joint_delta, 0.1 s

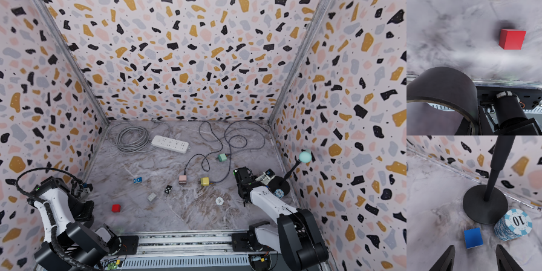R joints 14 67 24 -26 51 65, 228 -384 81, 40 -72 -57, -86 -51 5, 51. L joints 47 61 47 -81 0 41, 83 397 111, -6 -6 -100, 10 -99 5, 9. Camera -135 -52 887, 65 -4 -76, -3 -100 3

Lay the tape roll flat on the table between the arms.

R447430458570393361501 L334500520467523348495
